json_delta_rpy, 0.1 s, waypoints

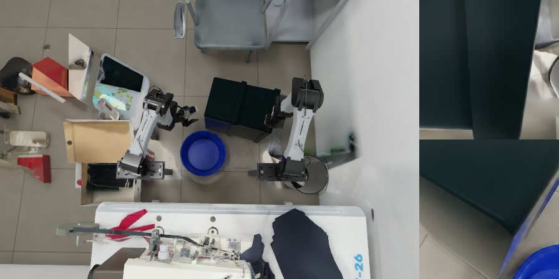R -341 -100 410, -29 78 -56, 93 36 1, 62. L -273 346 454, 8 0 -100, 23 97 2, 0. Camera 18 -6 1705, -16 0 -99, -2 100 0

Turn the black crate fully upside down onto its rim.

{"right": {"position": {"x": 0.7, "y": -0.2, "z": -0.7}, "rotation": {"roll": 0.0, "pitch": 0.1, "yaw": 0.4}, "grip": 0.68}, "left": {"position": {"x": -14.5, "y": 4.8, "z": 11.8}, "rotation": {"roll": 0.7, "pitch": 2.5, "yaw": -0.6}}}
